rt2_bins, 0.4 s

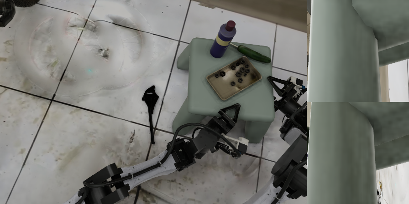R 460 -475 164, 75 66 -1, -3 3 -100, 90. L 358 -341 171, 69 -73 -4, -2 4 -100, 90. Camera 29 -3 1071, 38 -8 -92, -3 -100 8

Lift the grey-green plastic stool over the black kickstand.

0 119 106 131 129 128 94 0 105 136 131 129 129 127 1
